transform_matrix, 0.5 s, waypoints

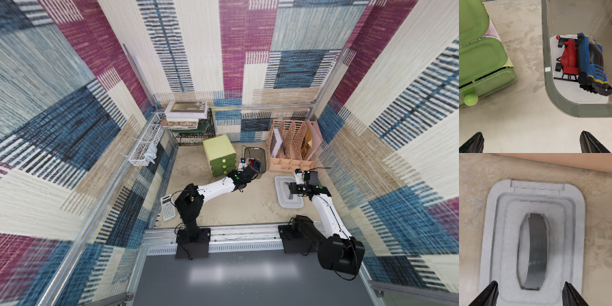R 231 -341 115, 48 -2 -87, -4 -100 0, 53. L 331 -2 154, 73 -9 -68, -15 -99 -3, 82. Camera -118 75 925, 63 0 -78, -3 -100 -2
right matrix: 0.874 -0.039 0.484 0.231 -0.034 -0.999 -0.018 -0.341 0.485 -0.001 -0.875 0.115; gripper: 0.053
left matrix: 0.666 -0.154 0.730 0.331 -0.128 -0.988 -0.092 -0.002 0.735 -0.032 -0.677 0.154; gripper: 0.082

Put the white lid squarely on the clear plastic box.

right matrix: 0.876 -0.097 0.473 0.252 -0.087 -0.995 -0.044 -0.350 0.475 -0.003 -0.880 0.072; gripper: 0.052
left matrix: 0.619 -0.143 0.772 0.281 -0.042 -0.988 -0.149 0.039 0.784 0.060 -0.618 0.192
